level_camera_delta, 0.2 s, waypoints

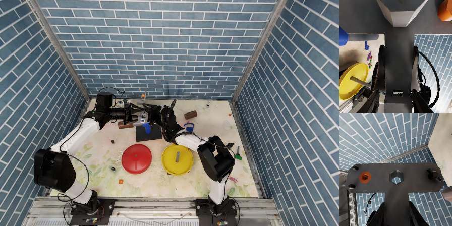R -127 635 543, -75 1 66, -22 94 -26, 32. L -136 621 490, 93 29 24, 22 -93 29, 45. Camera 899, 1 78 63, 100 -2 0

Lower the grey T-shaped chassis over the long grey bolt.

R500499500500501501468 L485491494502500500501
